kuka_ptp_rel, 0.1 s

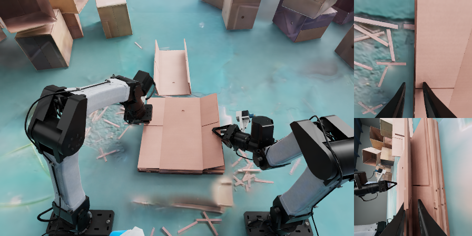R joints 11 97 18 50 -37 56, 316 -143 62, 57 73 -39, -2 -46 -89, 22. L joints -24 113 80 -48 -1 -24, 366 149 51, 16 -4 -99, -1 -100 4, 36. Camera -118 2 755, 58 1 -81, 1 -100 0

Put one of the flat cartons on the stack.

R: PTP_REL {A1 -0.11, A2 -3.07, A3 2.17, A4 -10.28, A5 0.67, A6 -4.66}
R: GRIP(28.3)
L: PTP_REL {A1 0.01, A2 0.03, A3 0.05, A4 -0.11, A5 0.03, A6 0.00}
L: GRIP(36.0)
